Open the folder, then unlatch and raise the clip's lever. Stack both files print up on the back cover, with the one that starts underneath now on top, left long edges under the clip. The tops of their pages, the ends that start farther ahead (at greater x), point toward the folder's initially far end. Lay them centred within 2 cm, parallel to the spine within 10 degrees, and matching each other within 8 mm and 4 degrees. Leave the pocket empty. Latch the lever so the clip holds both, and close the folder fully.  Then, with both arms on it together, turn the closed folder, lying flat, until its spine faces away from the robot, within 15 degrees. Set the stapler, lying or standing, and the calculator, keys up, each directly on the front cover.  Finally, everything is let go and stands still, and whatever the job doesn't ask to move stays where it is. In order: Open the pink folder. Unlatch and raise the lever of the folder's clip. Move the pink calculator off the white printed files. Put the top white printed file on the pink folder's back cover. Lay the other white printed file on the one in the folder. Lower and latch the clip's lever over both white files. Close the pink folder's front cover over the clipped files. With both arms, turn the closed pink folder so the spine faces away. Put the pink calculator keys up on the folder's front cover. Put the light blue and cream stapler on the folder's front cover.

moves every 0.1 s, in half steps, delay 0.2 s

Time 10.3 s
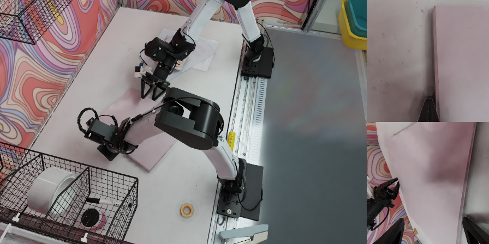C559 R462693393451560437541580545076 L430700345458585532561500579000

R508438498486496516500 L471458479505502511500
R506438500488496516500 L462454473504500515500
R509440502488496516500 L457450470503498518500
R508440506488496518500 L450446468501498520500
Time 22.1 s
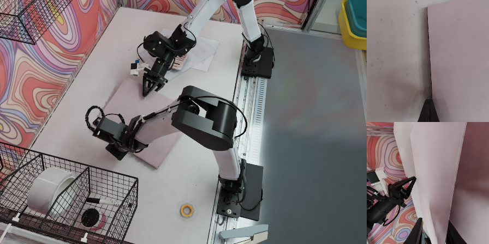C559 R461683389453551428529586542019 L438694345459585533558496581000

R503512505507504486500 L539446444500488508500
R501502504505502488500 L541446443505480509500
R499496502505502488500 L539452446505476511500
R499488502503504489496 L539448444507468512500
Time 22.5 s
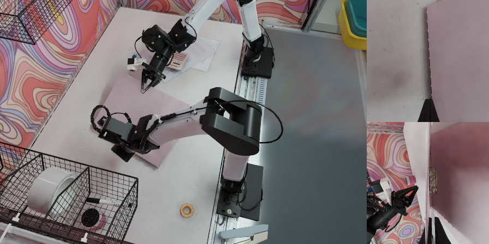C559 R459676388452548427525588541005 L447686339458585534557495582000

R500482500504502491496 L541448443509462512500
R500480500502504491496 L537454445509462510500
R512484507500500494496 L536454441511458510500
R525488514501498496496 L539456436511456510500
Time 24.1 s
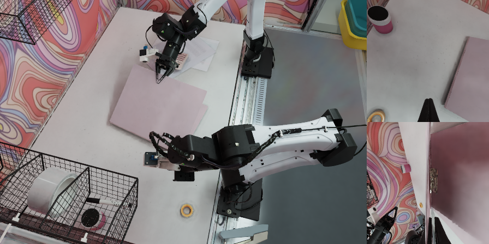C559 R474672396460552425524585546005 L483662312435574517496474596000

R526502503497492495496 L508458467501484510500
R526502505497492495496 L505456464499482513500
R524500504495494495496 L501454467495486514500
R521500503495494495496 L500460469495490514500
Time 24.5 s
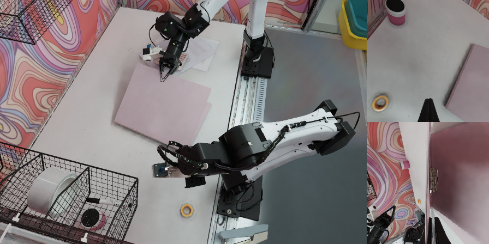C559 R477672398462552424522585547005 L488660308435574515485468594000

R521502501495494495496 L499462471493492512500
R517500502495494495496 L497462472492492515500
R517500502497494495496 L495462474492494515500
R517500502497494495496 L497462472492492515500
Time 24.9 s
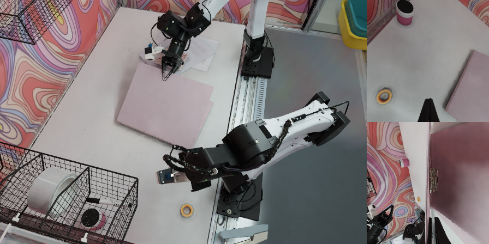C559 R479672399463552423522586547005 L491658305434574513479465591000

R516500500497496495496 L493464473491494513500
R514502498497496495496 L490468478489496511500
R514504498496496493496 L487472481487498512500
R512504497496496493496 L487474481487498512500
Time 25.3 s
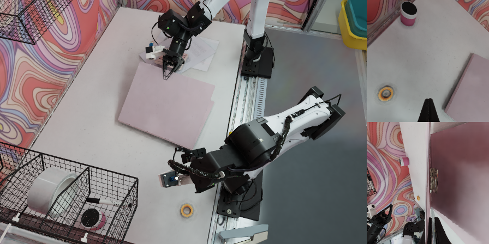C559 R480671399463552423521586547005 L492656304433573512477463590000

R510504497496496493496 L486474479487498512500
R510502497497498495496 L486474479487498512500
R507502496497498495496 L487476481489498511500
R507502496 L487480483490498509500
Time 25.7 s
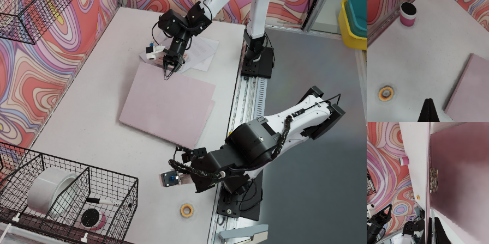C559 R481671399464552422521585547005 L492656304432573512477464590000

R505502497 L490488486493498506500
R504502499 L494492491495498505500
L496498493
hold
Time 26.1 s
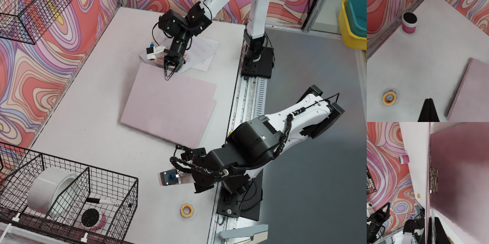C559 R482671399466551421521586547005 L491653302429570509479466592000

hold
L502504499
L502504499
L502504499
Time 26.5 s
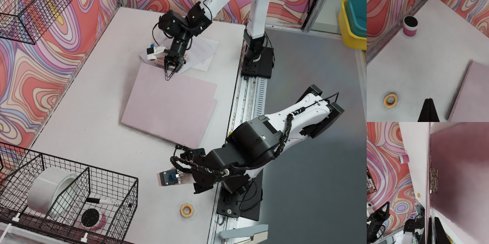C559 R482672399466551421522586546005 L490652302428569508479467592000

L502504499
L502504499
L502504501
L502504501
L502504501
L502506501
L501506502
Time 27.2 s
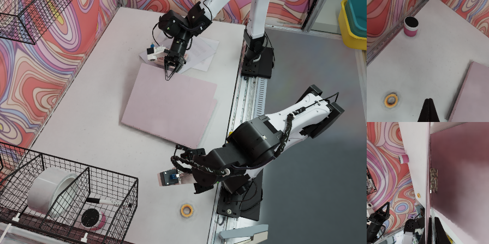C559 R482672399466551421523586546005 L490652302428569507478468592000

L501504502
L501504502
L501504502
R492474486495502503540 L505494488504494499500
R488448470491506505540 L508484475506488498500
R483442469489506507540 L508482475508488500500
R476426459489508511533 L505470480509494502500
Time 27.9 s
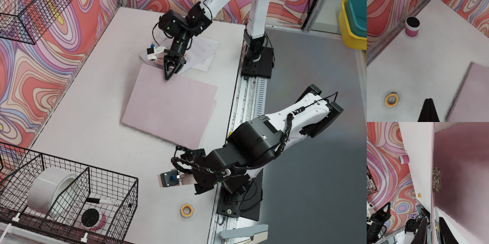C559 R482671399466551421524586545030 L491652300428569505475467591000

R470418456489510511526 L504460482507496504500
R467426463490512511511 L503462489507498504500
R460418451489512513500 L507448471512488507500
R451414441488514516500 L514436453517478508500
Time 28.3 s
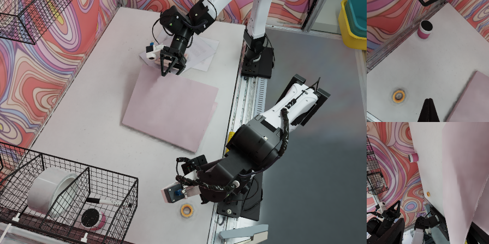C559 R482662393464545418523589539075 L492650294429570499464465586000

R446414430488514516500 L510444462514484507500
R442424429488516516500 L500464494510500506500
R443452441490516511500 L496486522506512507500
R441472441491518506500 L496488524503512505500
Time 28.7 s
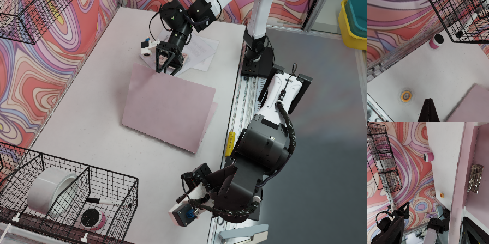C559 R479648383461536416518593531076 L495643284428569491451460578000

R437476436491518506500 L494486518503510505500
R439476436492516508500 L494488518503508505500
R438476430490516511500 L495486512502506506500
R437480428490518511500 L496490507
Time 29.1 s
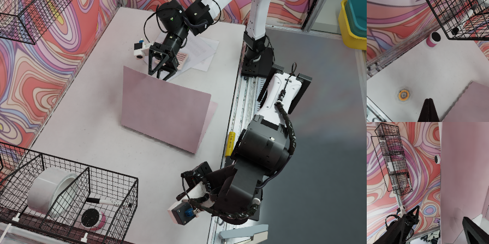C559 R474642373457530415517595525076 L494643286428569494454458578000

R440484431490518511500 L497492505
R439492427490518511500
R440496429490518511500
R438500432491518513500
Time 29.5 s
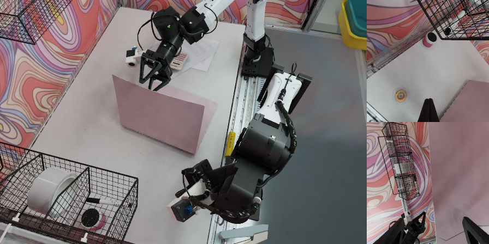C559 R469638361454525414515597520076 L494641287426567496457457579000

R450502453492516510500
R455504462494516510500
R458502468494516510500
R457502464494514510500
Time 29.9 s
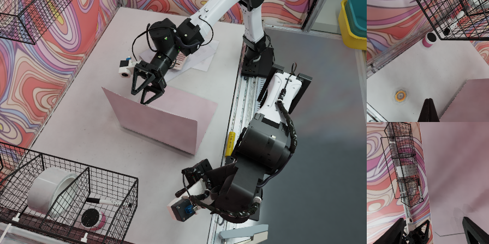C559 R464639352452520415513598516076 L494641287426567497457457579000

R463508464494512510500
R465510470496512509500
R466510474496512507500
R467508476496512507500
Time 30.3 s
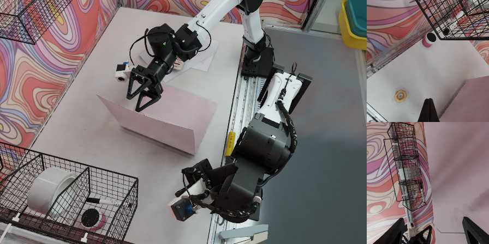C559 R461639348450517415512599513076 L494641287426567497457457579000

R469506475496512509500
R470508475498512509500
R471508479498510507500
R475508484500510506500
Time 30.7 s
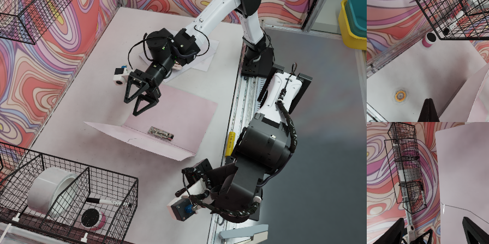C559 R460639345448515416511599511076 L494641287426567497457457579000

R475508490500510506500
R477508492500510506500
R477508492500510506500
R477510492500510506500
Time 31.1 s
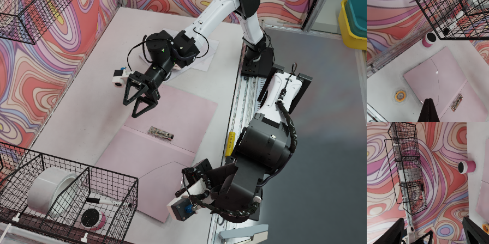C559 R459639344448514416510599511076 L494641287426567497457457579000

R482510494501508504500
R489506497501506504500
R494498500
R498494501
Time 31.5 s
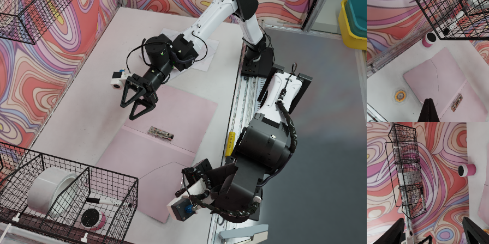C559 R457641343446514417509599510076 L494641287426567497457457579000

R500496500
hold
hold
hold
